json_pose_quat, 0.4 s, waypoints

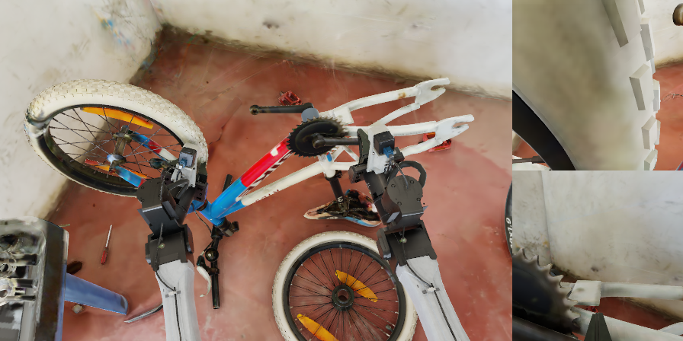R 486 -73 462, 94 32 15, 32 -95 0, 0. L 457 296 415, 98 -11 -15, -15 -94 -30, 41. Camera -8 1 1117, 52 18 -84, 10 -98 -15
{"right": {"position": [0.486, -0.073, 0.462], "rotation": [0.123, -0.643, -0.108, -0.749], "gripper": 0.000}, "left": {"position": [0.457, 0.296, 0.415], "rotation": [0.064, -0.741, 0.158, -0.650], "gripper": 0.041}}

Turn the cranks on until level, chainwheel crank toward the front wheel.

{"right": {"position": [0.486, -0.074, 0.432], "rotation": [0.116, -0.667, -0.109, -0.728]}, "left": {"position": [0.449, 0.293, 0.415], "rotation": [0.080, -0.733, 0.188, -0.648], "gripper": 0.038}}
